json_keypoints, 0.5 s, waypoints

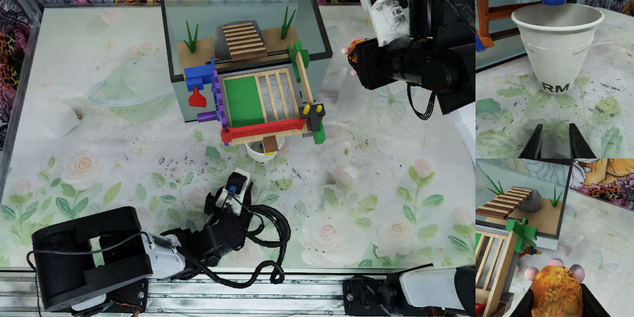R 382 -199 306, 61 23 -76, 36 -93 1, 42. L 232 5 38, 85 -38 -37, -41 -91 0, 28. Camera -1 3 844, 34 2 -94, 1 -100 -2
{"right": {"points": [308.4, -226.6, 397.1, 370.3, -170.8, 305.5, 392.7, -228.2, 306.3]}, "left": {"points": [130.2, 51.4, 82.0, 222.0, -16.4, 37.9, 241.8, 27.1, 38.1]}}

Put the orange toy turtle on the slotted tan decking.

{"right": {"points": [323.5, -107.4, 385.9, 347.3, -33.0, 290.6, 391.8, -68.1, 291.1]}, "left": {"points": [130.2, 51.4, 81.9, 222.1, -16.2, 37.9, 241.8, 27.0, 38.1]}}
